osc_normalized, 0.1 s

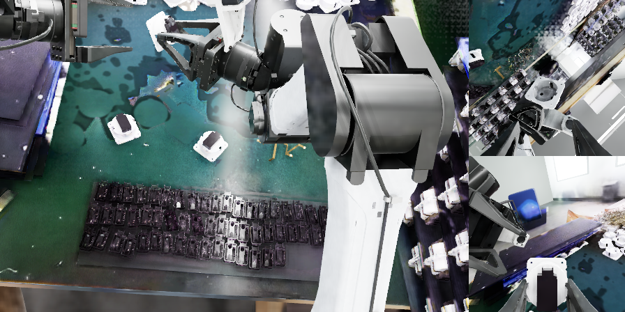R 486 -9 187, 53 85 -6, 81 -52 -27, 41. L 474 61 211, 29 -88 -38, 75 -4 66, 56. Camera -1 8 699, 48 -16 -86, -8 -99 13

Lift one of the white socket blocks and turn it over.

[-0.004, -0.013, -0.005, -0.071, -0.086, 0.002, 0.29, -0.004, -0.009, 0.008, 0.026, -0.006, -0.033, -0.18]
